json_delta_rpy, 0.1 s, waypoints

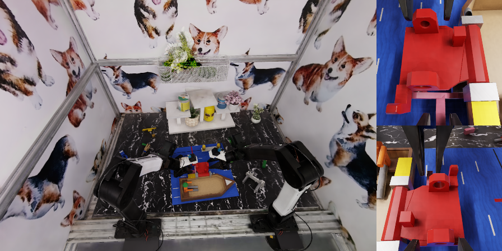R 273 -48 76, -4 86 -51, 100 6 2, 33. L 253 63 60, 5 -73 -68, -100 -7 0, 20. Camera -145 74 863, 66 -1 -75, -3 -100 -2

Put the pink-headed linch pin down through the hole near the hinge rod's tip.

{"right": {"position": {"x": -1.0, "y": -12.3, "z": 13.5}, "rotation": {"roll": 0.5, "pitch": -0.6, "yaw": 0.4}}, "left": {"position": {"x": -2.9, "y": 13.7, "z": 9.5}, "rotation": {"roll": 0.6, "pitch": -0.6, "yaw": -0.3}, "grip": 0.21}}
